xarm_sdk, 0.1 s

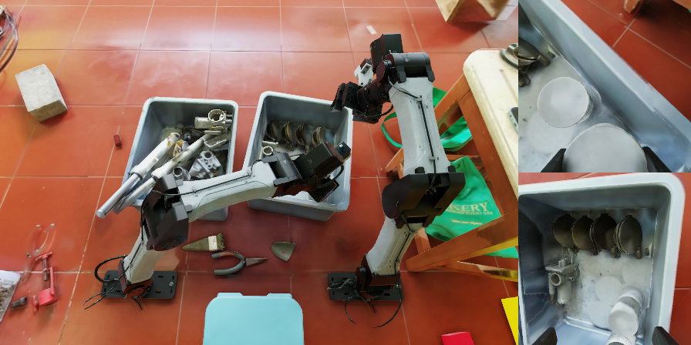R 407 -240 260, 30 29 -91, -14 -93 -34, 71. L 254 -192 160, 38 -51 -78, -80 -60 0, 55. Camera -121 -12 903, 47 0 -88, 1 -100 1
right.set_servo_cartesian([406.6, -239.6, 260.1, -159.2, -14.0, -13.8])
right.set_gripper_position(637)
left.set_servo_cartesian([254.5, -191.8, 160.1, 179.7, -39.1, -52.9])
left.set_gripper_position(493)

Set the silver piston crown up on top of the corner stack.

right.set_servo_cartesian([406.5, -239.6, 260.0, -159.2, -13.9, -13.8])
right.set_gripper_position(647)
left.set_servo_cartesian([253.2, -189.0, 162.0, 180.0, -38.8, -53.2])
left.set_gripper_position(122)
